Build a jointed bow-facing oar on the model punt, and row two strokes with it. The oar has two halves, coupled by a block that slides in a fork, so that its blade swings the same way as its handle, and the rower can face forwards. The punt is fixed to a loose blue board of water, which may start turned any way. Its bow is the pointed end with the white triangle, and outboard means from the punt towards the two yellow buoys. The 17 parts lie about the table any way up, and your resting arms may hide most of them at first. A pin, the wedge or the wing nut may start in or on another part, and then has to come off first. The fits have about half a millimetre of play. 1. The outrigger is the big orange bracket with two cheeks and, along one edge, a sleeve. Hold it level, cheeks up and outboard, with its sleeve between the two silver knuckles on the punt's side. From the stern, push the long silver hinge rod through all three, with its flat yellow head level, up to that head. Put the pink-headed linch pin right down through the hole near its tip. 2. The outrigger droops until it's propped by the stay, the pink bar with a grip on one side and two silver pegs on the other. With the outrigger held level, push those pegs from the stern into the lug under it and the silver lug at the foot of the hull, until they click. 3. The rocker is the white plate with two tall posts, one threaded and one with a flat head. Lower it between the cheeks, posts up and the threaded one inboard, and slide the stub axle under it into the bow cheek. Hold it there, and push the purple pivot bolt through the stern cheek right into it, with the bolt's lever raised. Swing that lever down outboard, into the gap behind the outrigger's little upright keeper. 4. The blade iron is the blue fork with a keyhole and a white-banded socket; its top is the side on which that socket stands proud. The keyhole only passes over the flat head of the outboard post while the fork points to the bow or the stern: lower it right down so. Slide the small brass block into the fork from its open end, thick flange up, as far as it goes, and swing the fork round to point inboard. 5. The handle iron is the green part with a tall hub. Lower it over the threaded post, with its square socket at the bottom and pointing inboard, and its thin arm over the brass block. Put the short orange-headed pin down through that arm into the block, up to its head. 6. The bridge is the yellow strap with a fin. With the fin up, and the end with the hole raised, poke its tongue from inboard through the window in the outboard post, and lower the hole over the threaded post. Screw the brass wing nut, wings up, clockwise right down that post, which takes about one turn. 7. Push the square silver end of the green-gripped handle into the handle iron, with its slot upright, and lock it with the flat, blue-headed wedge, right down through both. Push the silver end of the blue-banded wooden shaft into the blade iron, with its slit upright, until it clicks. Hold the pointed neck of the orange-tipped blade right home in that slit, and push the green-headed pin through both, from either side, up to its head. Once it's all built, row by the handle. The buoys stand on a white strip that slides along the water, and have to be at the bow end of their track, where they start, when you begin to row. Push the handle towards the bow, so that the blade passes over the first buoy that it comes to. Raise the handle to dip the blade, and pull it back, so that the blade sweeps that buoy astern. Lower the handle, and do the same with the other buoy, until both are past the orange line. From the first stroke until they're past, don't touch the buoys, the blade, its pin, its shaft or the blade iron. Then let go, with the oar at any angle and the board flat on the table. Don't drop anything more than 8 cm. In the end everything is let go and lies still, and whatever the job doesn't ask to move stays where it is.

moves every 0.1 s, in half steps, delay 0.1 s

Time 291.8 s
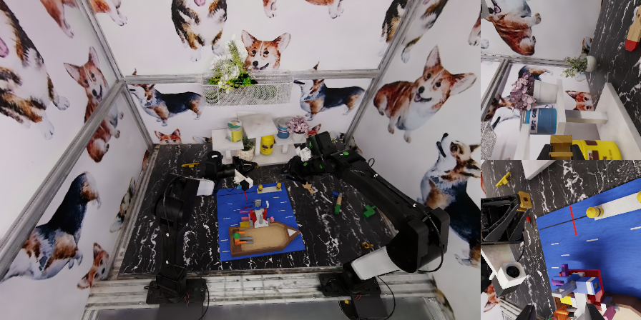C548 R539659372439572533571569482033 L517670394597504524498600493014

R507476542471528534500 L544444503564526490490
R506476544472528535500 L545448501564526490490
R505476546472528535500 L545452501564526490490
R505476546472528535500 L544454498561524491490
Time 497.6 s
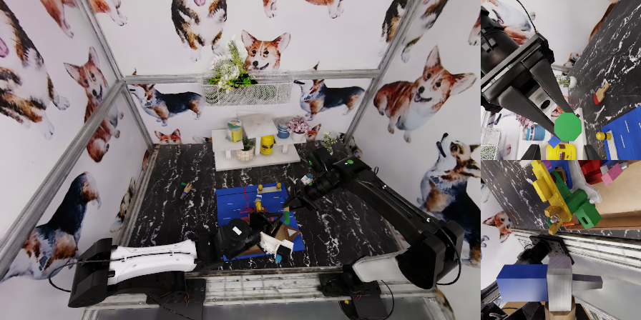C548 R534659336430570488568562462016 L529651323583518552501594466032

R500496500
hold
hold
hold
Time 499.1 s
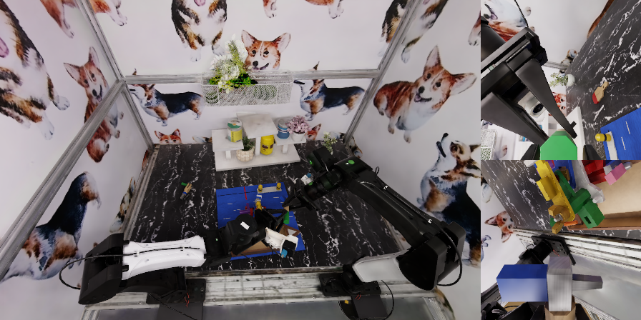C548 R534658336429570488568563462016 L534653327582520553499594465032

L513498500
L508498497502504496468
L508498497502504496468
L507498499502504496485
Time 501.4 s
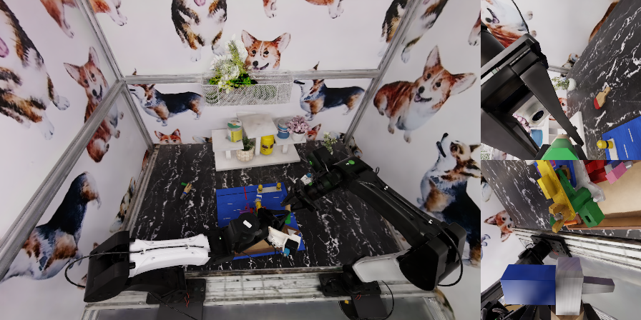C548 R534658335429569488568563463028 L536653327584519552501594465017

R504504505 L496500503
R504504505 L496502503
R517492507 L496502503
R529480506 L496502503
R539468507 L496502503
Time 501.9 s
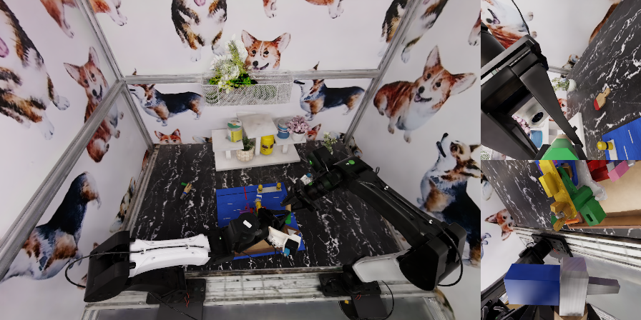C548 R535657336429569489568563463028 L536653327583518552501594465017

R543466504 L496502503
R531478496 L497504501
R517494489495496497500
R508506484493496496500
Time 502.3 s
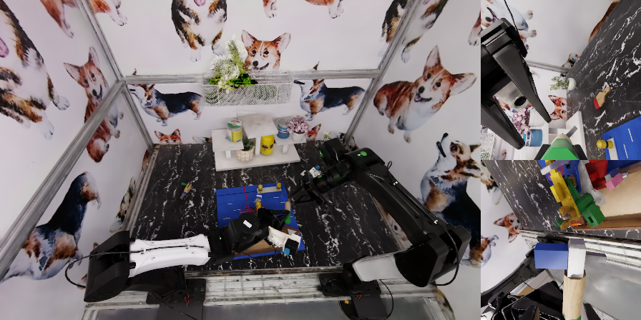C548 R540651338428569492567565463028 L536654327583519552500594465017

R504506488495498497500
R505506491
R504506493 L498496499
R503506495 L498496499
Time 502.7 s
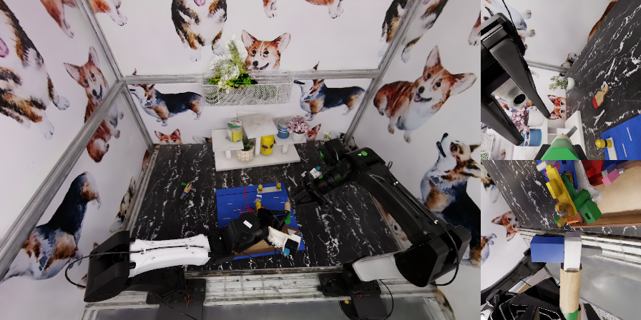C548 R540652337429569490567564463028 L536654327583520552500594465017

R503504495 L498496499
R502504496
R501504498
hold
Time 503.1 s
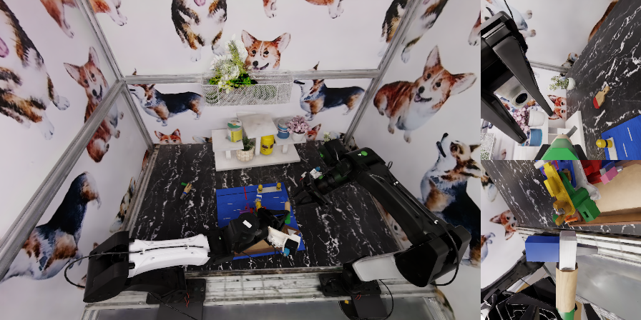C548 R540652337429570490568564463028 L535653327583519552500594465017

hold
hold
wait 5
L496520478
L494542456498500504490
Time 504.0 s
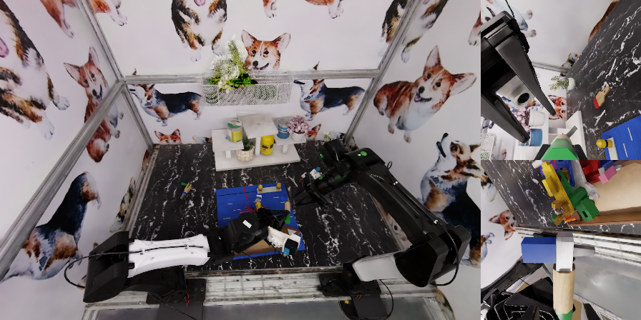C548 R540652337429570489568563463028 L535653327583519552501594465017

L492542460
L489546469492492516490
L486538479484482526490
R490510488502492488500 L483544476481478537490
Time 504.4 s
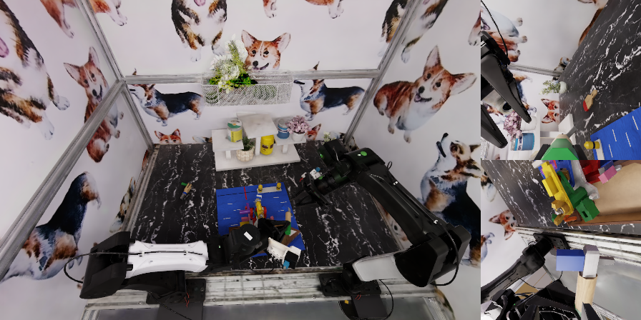C548 R540652337429570489568563463028 L535659319582526551495593463017

R482518475507482474500 L483548468481476544490
R475526466512476464500 L476562472485472551490
R477524470518476457500 L471582474489470560490
R483524477524480458500 L468592474495470565490
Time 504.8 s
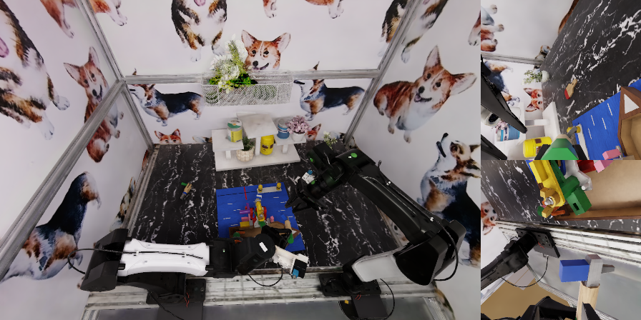C548 R536656330441578482580555475028 L535661312572543554482587455017

R485524481527482458500 L464588474501468566490
R485526481529482457500 L461582475510470564490
R483526484533484459500 L458576476518472561490
R483526489538484461500 L456576481526474559490
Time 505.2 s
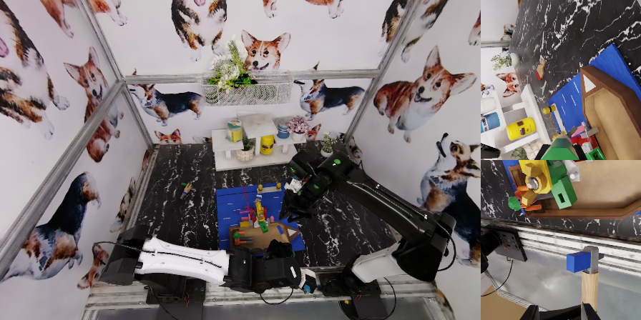C548 R531660324460590484592540495028 L535671305553560560463580452016

R484526492541484465500 L456572484534476556490
R481526497544484469500 L460568495540480553490
R479526501544484471500 L464564504544484550490
R485516510537492481500 L468542515535488536490
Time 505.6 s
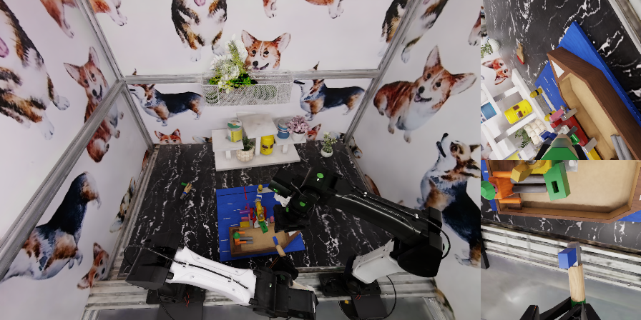C548 R528665317477597494596523515028 L532682300533562571448575460016

R487518516535494485500 L474528527536492530490
R491520518534496486500 L481516535536496526490
R488524514534494486500 L489518539538500527490
R489520512528496490500 L490520531532500526490
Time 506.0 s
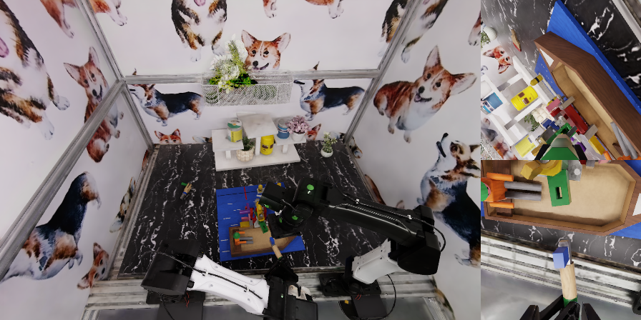C548 R526668316485599505596514524028 L531685302526555579441574468016

R492516520526496493500 L490514524524500519490
R494514524525498495500 L485510519518500516490
R494514524525496495500 L486508518515500515490
R493514521525494495500 L484510517515498515490
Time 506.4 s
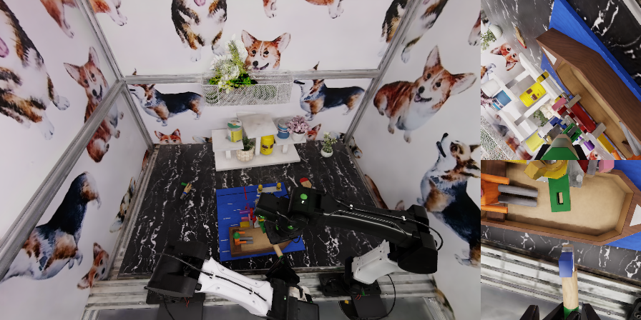C548 R525672316488598512595508529028 L532685303526552581439574472016

R492514520525494495500 L483512516514498516490
R492512520522492496500 L483514516512498515490
R492506519520496497500 L485512512507498513490
R494500520514498498500 L487506507505500507490
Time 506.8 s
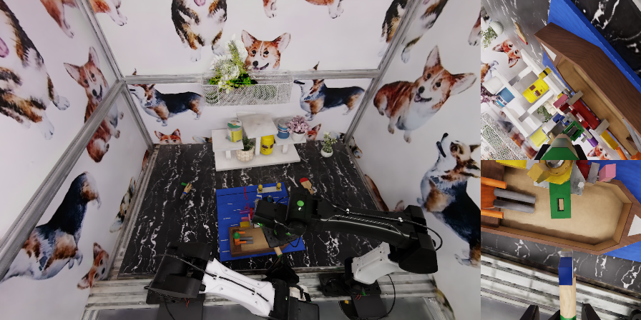C548 R524674317489598518594504533028 L531686304523549584436573475016

R496498516512500499500 L492504503
R497498514512500499500 L496502500
R499498515510500498500
R499498511510500498500
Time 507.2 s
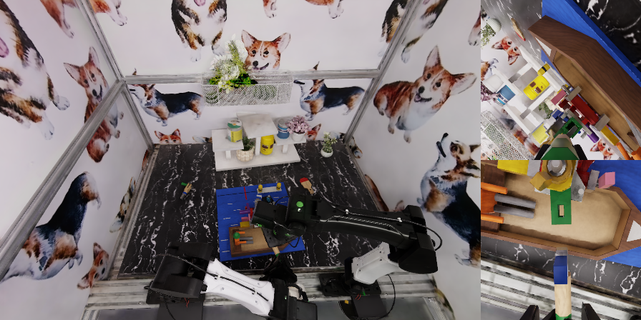C548 R524674318489597521594503533028 L529687305522548585435572476016

R498500508
R500500504
hold
hold
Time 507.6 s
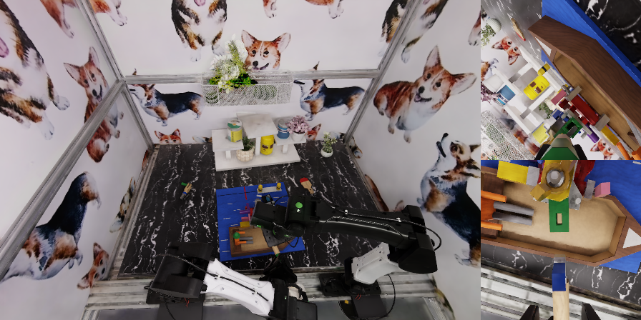C548 R524674319490596524594502533028 L529687305522548585435572476016

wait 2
R497512501495500497500
R495520504491498495500
R495524506491498495500
R494522503492498498500
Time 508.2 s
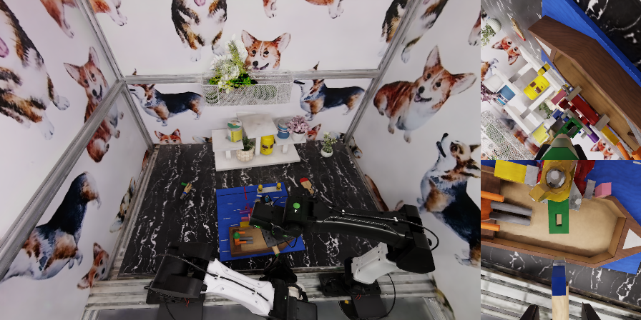C548 R523676320492597523594499534028 L529687305522548585435572476016

R495518502494498499500
R495518502493500501500
R496514500493500501500
R497516501
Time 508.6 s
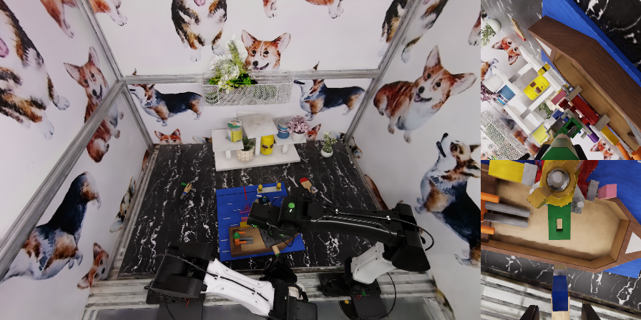C548 R523679321493597523594499534028 L529687305522548585435572476016

R497516501
R497518501
R496514500
R496508500
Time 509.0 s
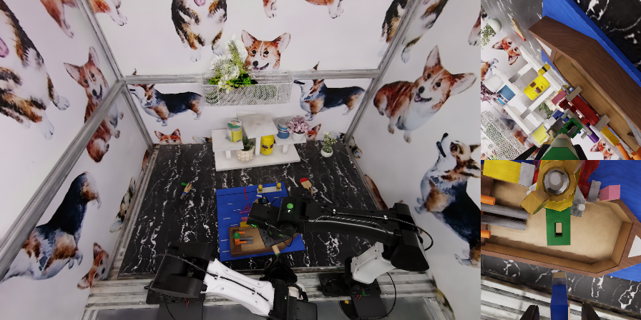C548 R523681321493597522594498535028 L529687305522548585435572476016

R496504498496500503471
R497502496496500503471
R499502497495500502489
R499502497495500502490
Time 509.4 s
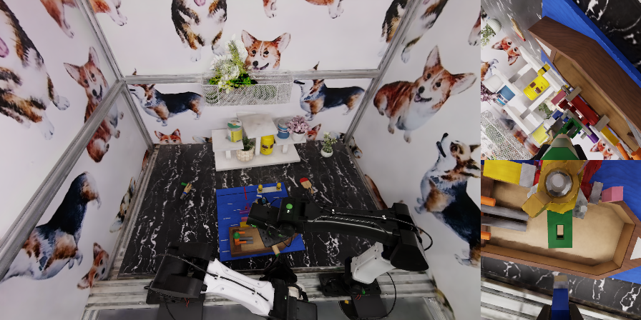C548 R523681321493597522594499535010 L529687305522548585435572476016

R500502496495500502490
R499500497497500501490
hold
hold
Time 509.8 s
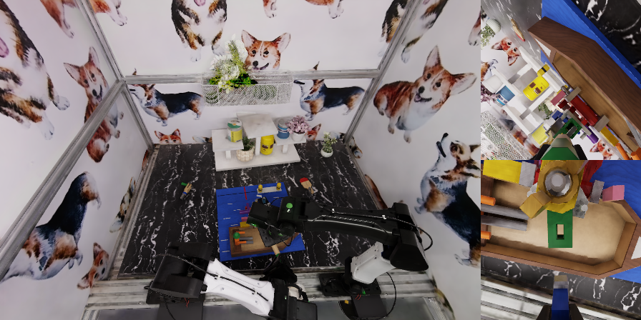C548 R523681321492597521594500534010 L529687305522549584435572476016

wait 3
R498488499
R498474499
R497462501
R496452503
R495450504
R497452505
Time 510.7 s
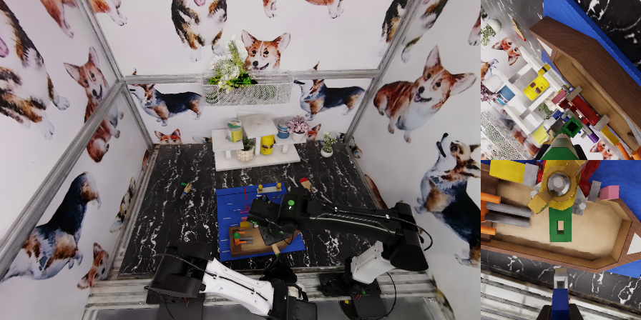C548 R523676321492598520594500535010 L529687305523549584435572476016

R497466505
R497478505
R500488504
R502492505
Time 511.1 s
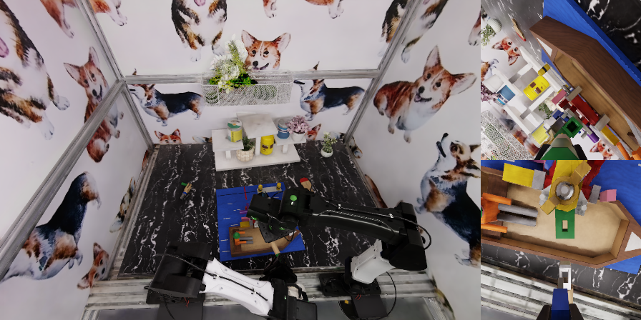C548 R522673321491598520594502535010 L529687305523549584435572476016

R502492505
R502492505
R502492505
R502494505
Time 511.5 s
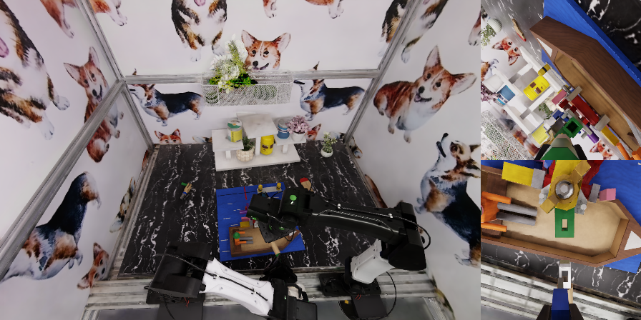C548 R522672321491598519594502535010 L529687305523549584435572476016

R502496505
R502498505
R502500505
hold
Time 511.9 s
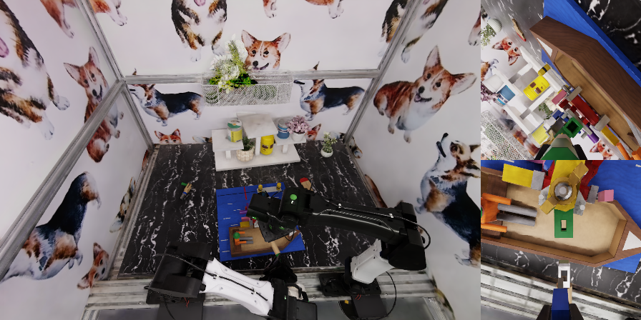C548 R522672321492598520594501535010 L529687305523549584435572476016

hold
hold
hold
hold
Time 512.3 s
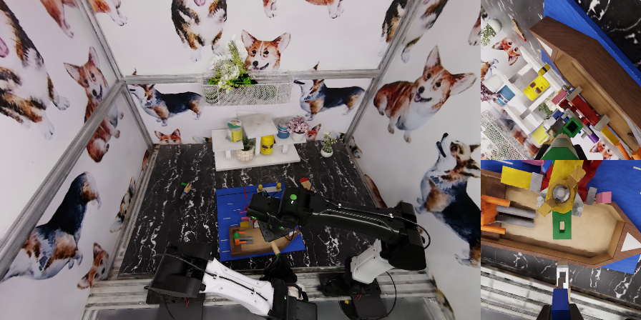C548 R522672322492597521594500535010 L529687305523549584435572476016

L500512504
L498522508
L496522507
L497524510
L498520512
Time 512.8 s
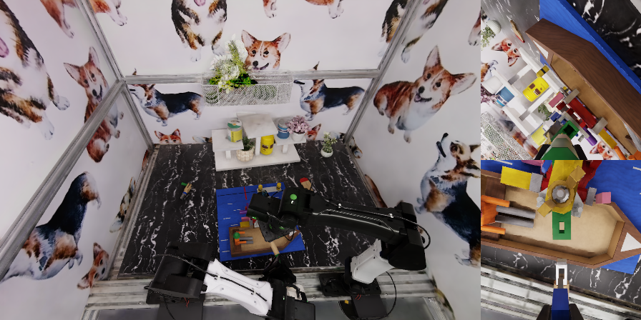C548 R522672322492597521594500535010 L529689305523548584435572477016

L497520514
L498518512
L497512514
L498506517
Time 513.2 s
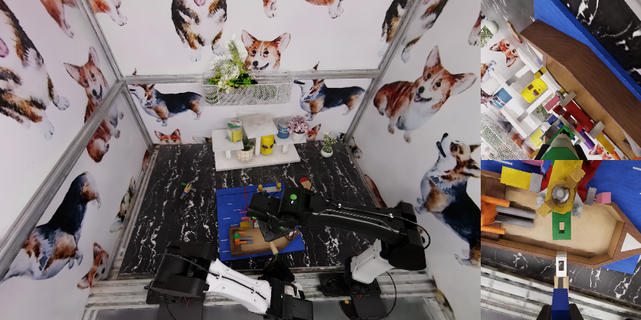C548 R522672322492597521594500535010 L529691306523548584435572477016

L495504518
L498500512
L499498506
L500496504
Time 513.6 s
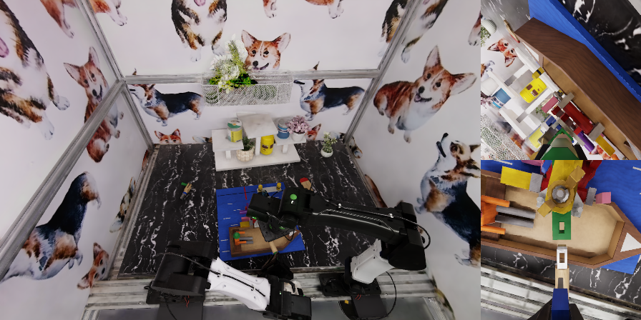C548 R522672322492597521594500535010 L528692308523548585434572477016

L497496505
L497496505
L498496504
L499494502
